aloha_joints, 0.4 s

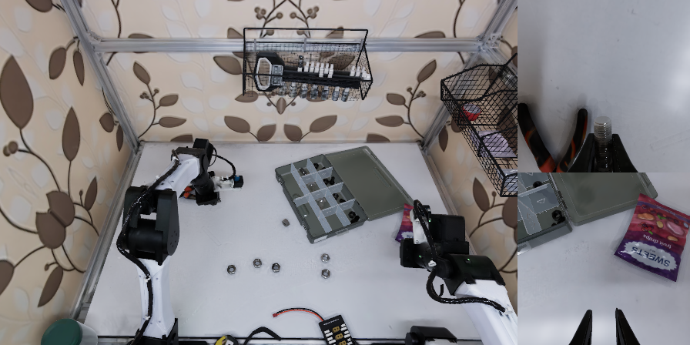R joints -2 49 38 -44 1 0, 236 -317 126, 57 -3 -82, -5 -100 0, 20. L joints -8 121 97 -57 6 71, 437 228 55, 13 -13 -98, -97 -20 -10, 15. Camera -121 64 881, 63 2 -78, 1 -100 -1
[-0.147, 2.120, 1.695, -1.003, 0.113, 1.231, 0.16, -0.043, 0.858, 0.662, -0.769, 0.018, 0.005, 0.22]

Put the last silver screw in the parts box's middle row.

[-0.304, 2.033, 1.765, -1.069, 0.040, 0.997, 0.00, -0.043, 0.858, 0.662, -0.769, 0.018, 0.005, 0.21]
